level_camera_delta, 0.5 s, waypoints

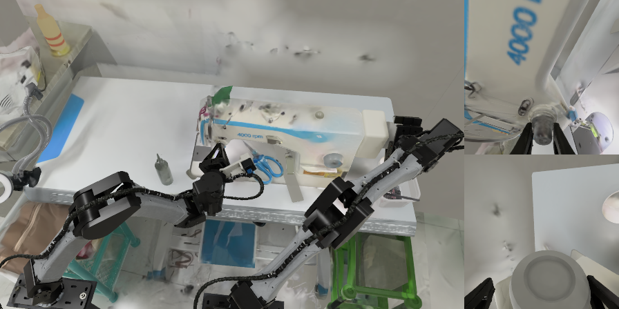R 454 778 601, 4 55 84, -5 84 -54, 93. L -35 834 589, 10 1 99, 39 92 -5, 23. Camera 931, 0 83 56, 100 0 0

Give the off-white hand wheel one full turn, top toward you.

R499514503495502501501 L500500500500500504519
